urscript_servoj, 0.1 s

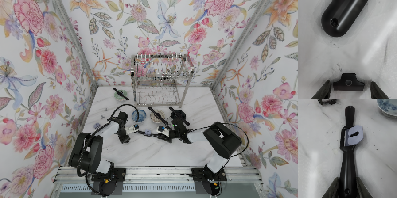R joints 36 101 32 24 -35 -30, 242 -15 13, 14 80 -59, 99 -17 0, 26. L joints -14 86 43 -43 7 48, 227 226 15, 4 -14 -99, -89 -46 3, 59. Camera -113 69 887, 62 -1 -78, 0 -100 1
servoj([0.6212, 1.7648, 0.5648, 0.4154, -0.6128, -0.5228]) # right
rq_move(185) # right
servoj([-0.2458, 1.4963, 0.7548, -0.7568, 0.1284, 0.8412]) # left
rq_move(94) # left

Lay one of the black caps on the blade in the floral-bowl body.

rq_move(255) # right
servoj([-0.2393, 1.5153, 0.7617, -0.7261, 0.1328, 0.8560]) # left
rq_move(171) # left
